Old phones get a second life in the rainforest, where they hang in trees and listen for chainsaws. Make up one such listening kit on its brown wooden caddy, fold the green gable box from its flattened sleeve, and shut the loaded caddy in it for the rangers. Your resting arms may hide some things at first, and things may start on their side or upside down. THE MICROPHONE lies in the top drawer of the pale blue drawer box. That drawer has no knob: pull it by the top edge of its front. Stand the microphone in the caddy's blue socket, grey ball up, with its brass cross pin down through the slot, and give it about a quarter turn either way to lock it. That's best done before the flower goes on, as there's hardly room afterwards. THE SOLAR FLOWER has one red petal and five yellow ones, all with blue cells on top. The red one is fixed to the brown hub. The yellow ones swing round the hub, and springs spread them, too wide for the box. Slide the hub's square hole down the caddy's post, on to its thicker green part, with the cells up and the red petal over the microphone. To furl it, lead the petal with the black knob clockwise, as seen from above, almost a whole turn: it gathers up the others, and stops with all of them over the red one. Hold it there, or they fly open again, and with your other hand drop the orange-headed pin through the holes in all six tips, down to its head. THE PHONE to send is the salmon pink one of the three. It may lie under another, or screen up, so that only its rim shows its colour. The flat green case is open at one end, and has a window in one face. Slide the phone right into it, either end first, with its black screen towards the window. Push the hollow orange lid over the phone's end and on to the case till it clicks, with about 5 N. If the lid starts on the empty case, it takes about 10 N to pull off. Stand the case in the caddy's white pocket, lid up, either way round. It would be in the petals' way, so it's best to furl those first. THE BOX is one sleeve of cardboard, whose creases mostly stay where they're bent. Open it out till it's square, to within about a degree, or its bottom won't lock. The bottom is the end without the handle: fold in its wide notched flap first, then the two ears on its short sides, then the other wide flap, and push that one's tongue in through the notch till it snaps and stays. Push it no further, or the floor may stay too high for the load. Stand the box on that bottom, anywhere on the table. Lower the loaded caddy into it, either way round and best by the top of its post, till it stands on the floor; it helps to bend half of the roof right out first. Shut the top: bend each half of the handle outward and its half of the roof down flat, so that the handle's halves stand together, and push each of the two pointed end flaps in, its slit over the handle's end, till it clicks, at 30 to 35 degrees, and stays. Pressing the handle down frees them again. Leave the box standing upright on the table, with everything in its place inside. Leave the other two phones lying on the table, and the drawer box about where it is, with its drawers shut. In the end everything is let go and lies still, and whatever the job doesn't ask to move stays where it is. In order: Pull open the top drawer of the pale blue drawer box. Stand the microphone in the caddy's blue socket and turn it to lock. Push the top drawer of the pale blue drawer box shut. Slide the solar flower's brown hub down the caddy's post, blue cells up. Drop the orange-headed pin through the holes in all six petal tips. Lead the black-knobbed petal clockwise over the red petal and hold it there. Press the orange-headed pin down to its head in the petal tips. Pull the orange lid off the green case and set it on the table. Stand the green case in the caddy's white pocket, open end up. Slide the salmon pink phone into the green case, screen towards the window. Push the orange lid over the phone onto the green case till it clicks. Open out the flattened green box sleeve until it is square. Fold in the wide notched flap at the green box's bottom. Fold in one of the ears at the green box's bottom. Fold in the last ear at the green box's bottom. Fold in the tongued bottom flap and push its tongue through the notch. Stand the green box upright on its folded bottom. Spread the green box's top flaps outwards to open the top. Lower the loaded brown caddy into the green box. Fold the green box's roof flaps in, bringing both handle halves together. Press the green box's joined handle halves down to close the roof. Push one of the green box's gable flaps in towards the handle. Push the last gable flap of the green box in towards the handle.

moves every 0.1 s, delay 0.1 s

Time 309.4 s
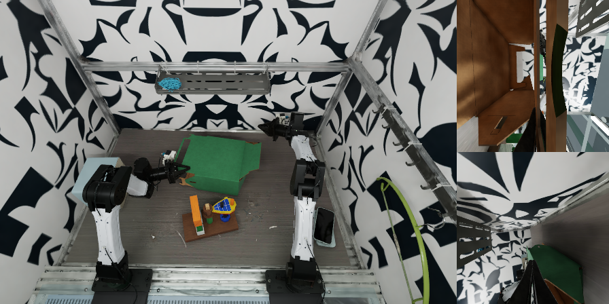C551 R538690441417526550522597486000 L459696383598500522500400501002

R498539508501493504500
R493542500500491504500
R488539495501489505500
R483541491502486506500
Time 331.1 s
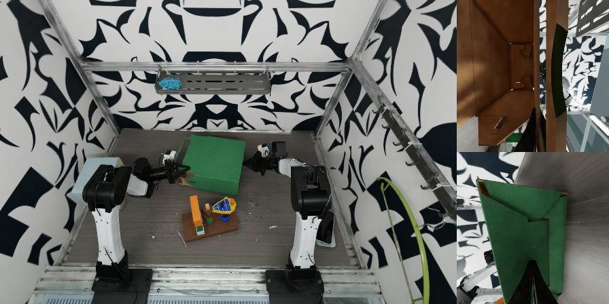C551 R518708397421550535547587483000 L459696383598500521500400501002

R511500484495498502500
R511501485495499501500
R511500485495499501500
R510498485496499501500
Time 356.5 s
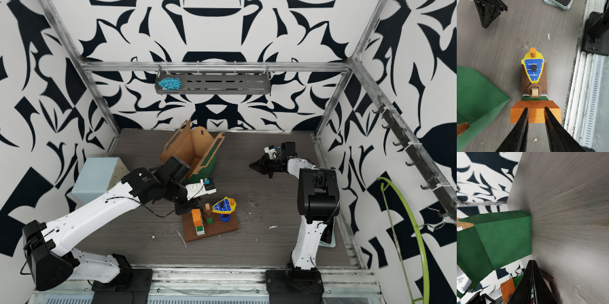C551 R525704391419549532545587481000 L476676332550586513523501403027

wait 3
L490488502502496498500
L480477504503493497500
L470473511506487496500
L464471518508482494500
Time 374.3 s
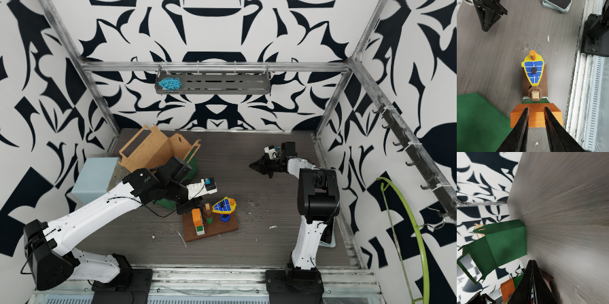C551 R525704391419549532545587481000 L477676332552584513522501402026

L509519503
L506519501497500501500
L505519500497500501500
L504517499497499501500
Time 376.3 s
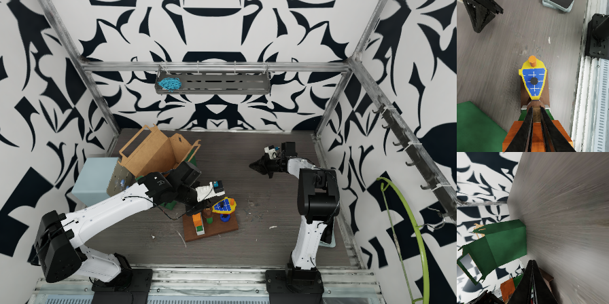C551 R525704391419549532545587481000 L484683334554583512521500402014

L497508498
L497508498
L497508498
L497508499
L497508499
L497508499
L497508499
L497508498
L497508498
L497508498
L497508499
L497508498
L497508498
L497508498
L497508498
L497508498
L497508498498500502514
L497508498498500502511
L497508498498500502509
hold
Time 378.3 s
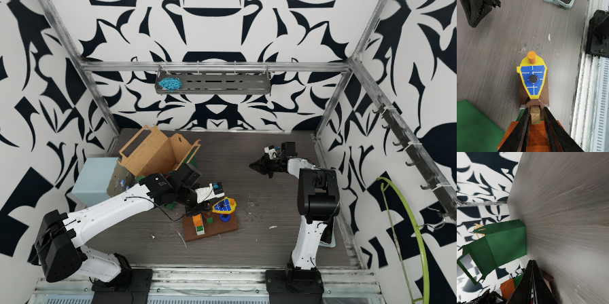C551 R525704391419549532545587481000 L483686333552585511521499402024

L501494501
L501494500
L501494500
L501494501
L501494501
L501494501
L501495501
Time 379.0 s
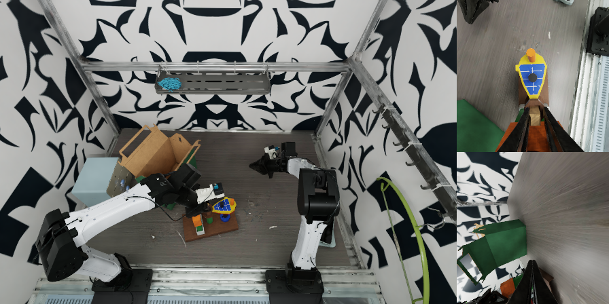C551 R525704391419549532545587481000 L483687333551585510521499402024

L501496501
L501497501
L501497501
L501497501
L501498500
L501498500
hold
L501498500
L501498500
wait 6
L500500501500500500487
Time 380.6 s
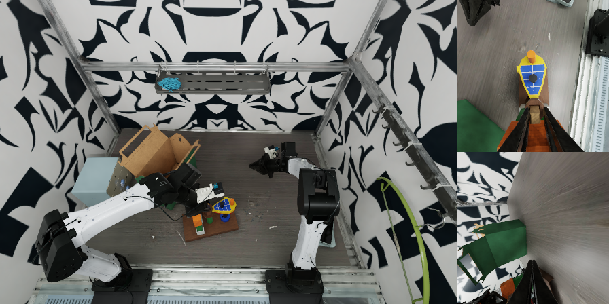C551 R525704391419549532545587481000 L483686333552585510521499402024

L500500500500500500487
L500500500500500500493
hold
hold
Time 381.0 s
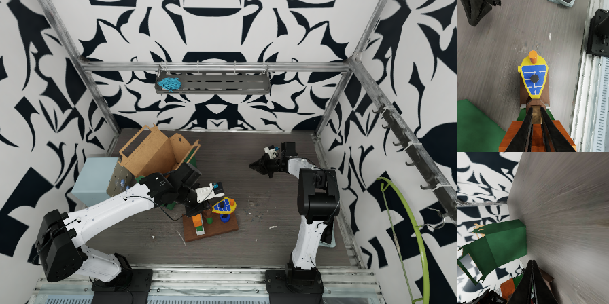C551 R525704391419549532545587481000 L483686334552585511522499402014

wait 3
L500500499500501500486
L500500499500501500486
L500500499500501500487
hold
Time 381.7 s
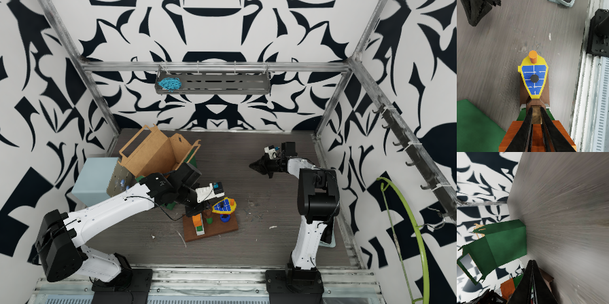C551 R525704391419549532545587481000 L483686334552585511522499402014

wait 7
L500492500
L500485500
L501471500499499500490
L503460502
L506445506502496495490
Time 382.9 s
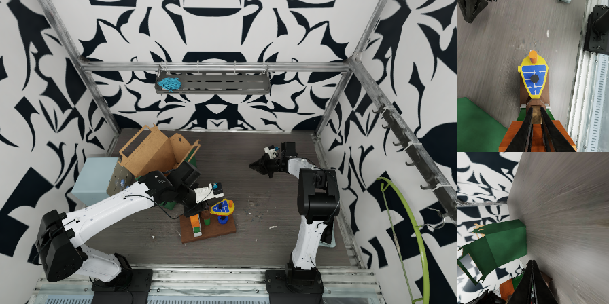C551 R525704391419549532545587481000 L481684332549587508520497402014

L509435510504494491490
L510430510505492488490
L510428510505490487490
L509429509505489487490
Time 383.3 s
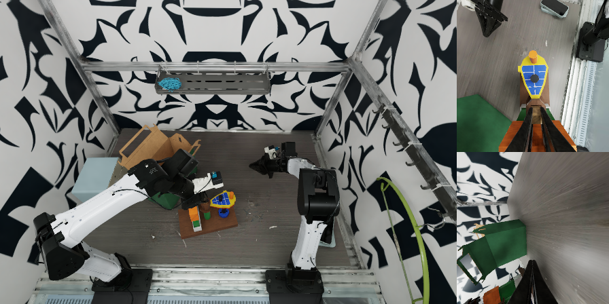C551 R525704391419549532545587481000 L482668333552585511523498403014

L509428509505488487490
L510428510506487487490
L510429512506487487490
L510429513507486487490
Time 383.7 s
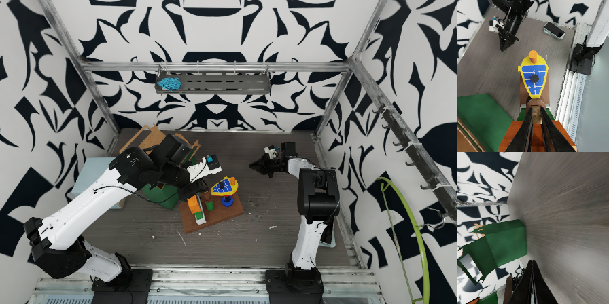C551 R525704391419549532545587481000 L483649333558580517531497405014

L508428514508485486490
L506427516510484484490
L504426516512483481490
L501426519514483478490
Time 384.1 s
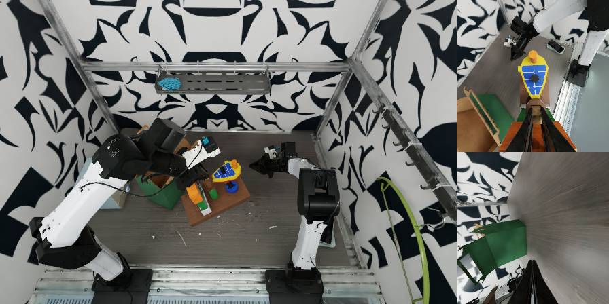C551 R525704391419549532545587481000 L484631334562574525540498408014

L499426521517482475490
L496424524519481473490
L493418527521480470490
L495421523521484472490
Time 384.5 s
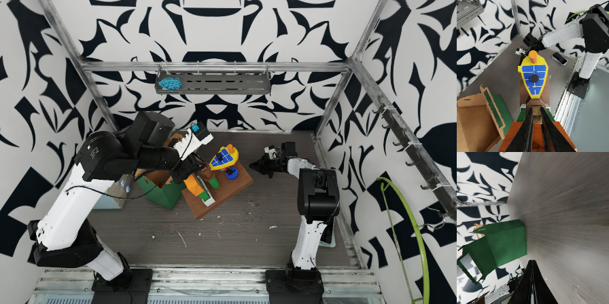C551 R525704391419549532545587481000 L483622336564568536551498414014

L497425519521488474490
L488426521521487475490
L477425526521484475490
L478428524521485476490
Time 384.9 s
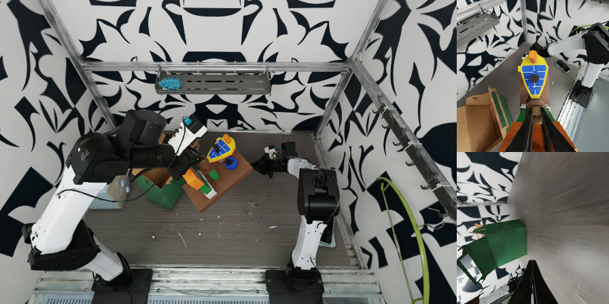C551 R525704391419549532545587481000 L481617339565562544557498418014

L484431520521488478490
L489434517521490479490
L482437523520488480490
L471436529520484480490
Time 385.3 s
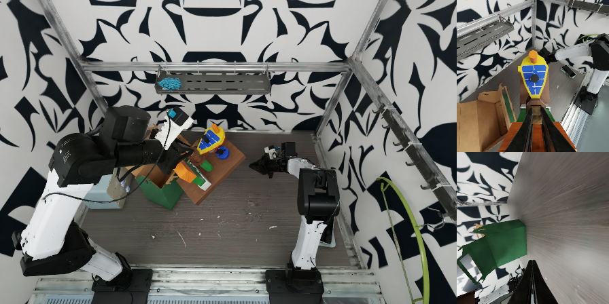C551 R525704391419549532545587481000 L475612341563558551564499423014

L474436527520485480490
L476436522521487481490
L473437521521487482490
L465438524521486483490
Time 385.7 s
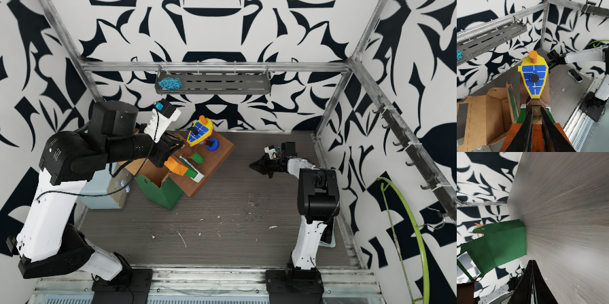C551 R525704391419549532545587481000 L467611346559556558571498429014

L463440525521485484490
L460444525521485486490
L459448522520486488490
L464451519519489489490
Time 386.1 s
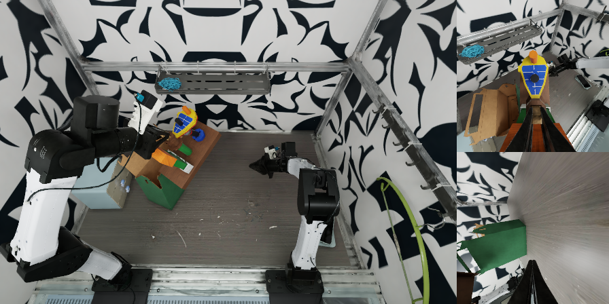C551 R525704391419549532545587481000 L456609352553554566579496439014

L463456519519489492490
L462459520518490493490
L466460518518492494490
L467467521516492496490
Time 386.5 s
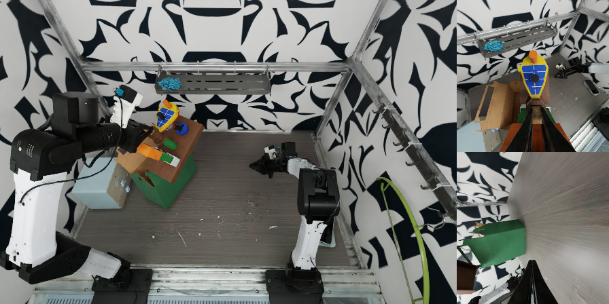C551 R525704391419549532545587481000 L444609357545554571586495449014

L469473523514493499490
L476475522513495499490
L483485528509496501490
L490491531507497502490
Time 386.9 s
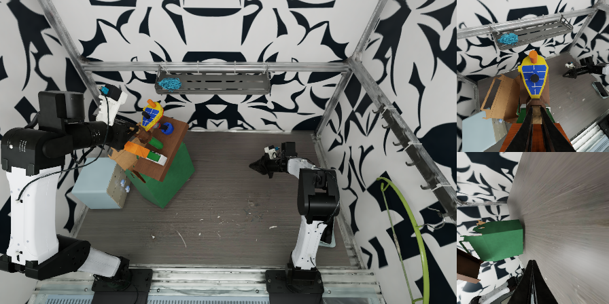C551 R525704391419549532545587481000 L433612360538558572590494457014

L494489530508498502490
L497488528509498502490
L498484525510498501490
L498481524512498501490
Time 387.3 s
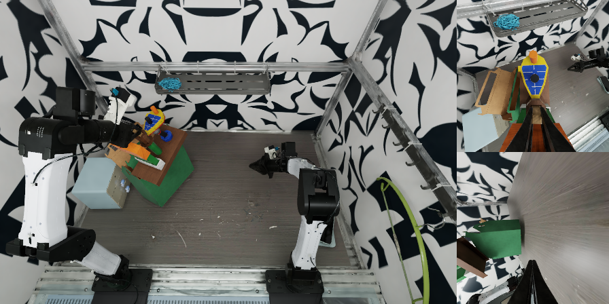C551 R525704391419549532545587481000 L432620365536567565590493457014

L498478523513498501490
L498478523513497501490
L499478523513497501490
L499478523513497501490
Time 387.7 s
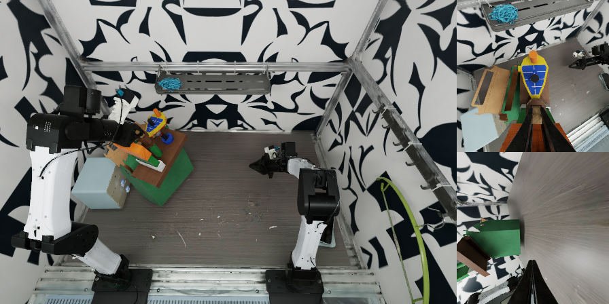C551 R525704391419549532545587481000 L432623367535571562590493457014

L498479522513497501490
L499479522513497500490
L500480521513498500490
L501479521513498500490
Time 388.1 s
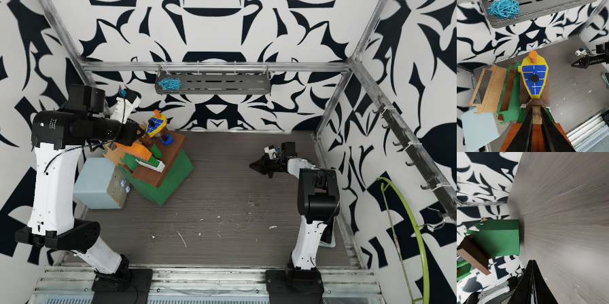C551 R525704391419549532545587481000 L432624368533572560590494458014

L501478520513498500490
L500478520513497500490
L499477520513497500490
L499477520514497500490
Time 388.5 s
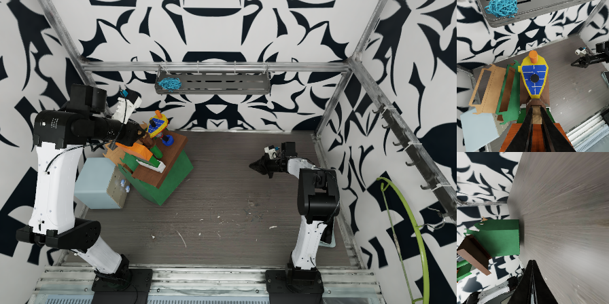C551 R525704391419549532545587481000 L432625368533573560590494457014

L498477520514497500490
L499477519513497499490
L500477518513498499490
L501478517512499498490
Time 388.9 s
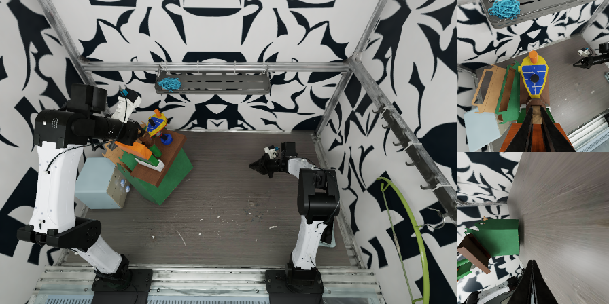C551 R525704391419549532545587481000 L432624370531573561591496458014

L502481514511499498490
L502484511509500498490
L502488508507500498490
L501491505505500498490
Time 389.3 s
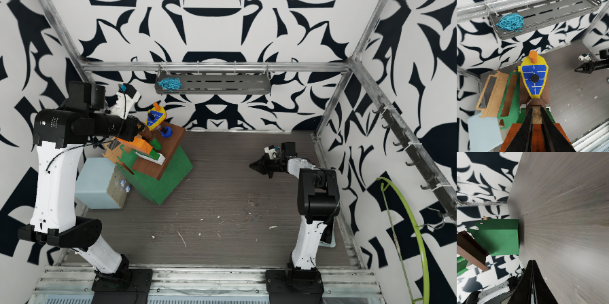C551 R525704391419549532545587481000 L432621373531568566591499459014

L501495502
L501497499
L500500498
L500500496
